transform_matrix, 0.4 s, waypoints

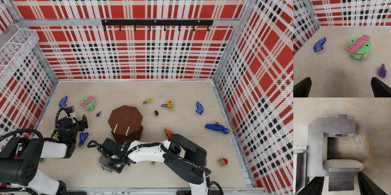R 161 80 25, 15 32 -94, 91 -42 0, 56. L 386 321 89, 92 20 -33, 19 -98 -8, 91. Camera -124 -61 876, 64 -1 -77, -1 -100 1
right matrix: 0.395 0.907 0.148 0.161 0.848 -0.422 0.321 0.080 0.354 -0.001 -0.935 0.025; gripper: 0.056
left matrix: 0.343 0.190 0.920 0.386 -0.008 -0.979 0.205 0.321 0.939 -0.077 -0.335 0.089; gripper: 0.091

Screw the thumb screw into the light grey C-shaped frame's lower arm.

right matrix: 0.395 0.907 0.147 0.161 0.847 -0.421 0.323 0.080 0.355 -0.003 -0.935 0.026; gripper: 0.000
left matrix: 0.343 0.190 0.920 0.386 -0.008 -0.979 0.205 0.321 0.939 -0.077 -0.334 0.089
